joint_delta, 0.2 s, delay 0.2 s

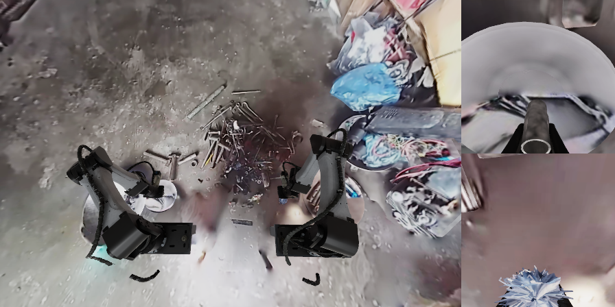R joints -17 191 70 31 0 -19, 195 -288 59, 0 0 -100, 4 -100 0, 30. L joints 46 190 84 16 1 46, 190 425 53, 2 -1 -100, 1 -100 1, 23. Camera 52 4 1022, 38 1 -93, 1 -100 -1

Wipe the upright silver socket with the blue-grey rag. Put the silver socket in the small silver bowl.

R500497501490500500488 L500500501492485500489
